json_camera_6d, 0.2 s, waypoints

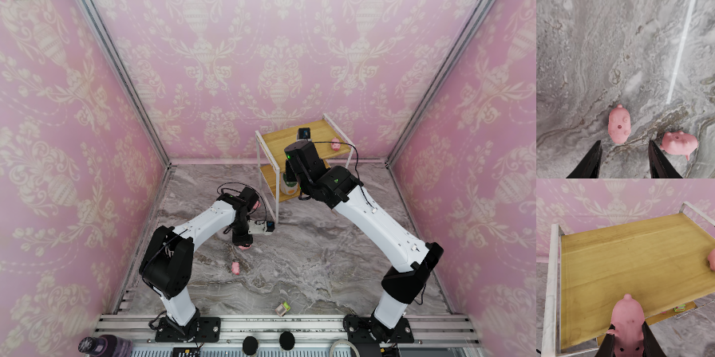R 98 -53 730, -3 -36 93, 100 -5 2, 22. L -81 231 881, 13 63 76, 9 76 -65, 43. Camera 906, -1 -63 -77
{"right": {"position": [0.098, -0.053, 0.730], "rotation": [-0.039, -0.932, -0.361, 0.999, -0.048, 0.017], "gripper": 0.022}, "left": {"position": [-0.081, 0.231, 0.881], "rotation": [0.988, -0.149, -0.043, 0.086, 0.759, -0.646], "gripper": 0.043}}

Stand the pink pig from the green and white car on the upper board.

{"right": {"position": [0.106, -0.065, 0.724], "rotation": [0.008, -0.917, -0.400, 1.000, 0.008, 0.002], "gripper": 0.000}, "left": {"position": [-0.085, 0.231, 0.886], "rotation": [0.995, -0.097, -0.009, 0.069, 0.766, -0.639], "gripper": 0.044}}
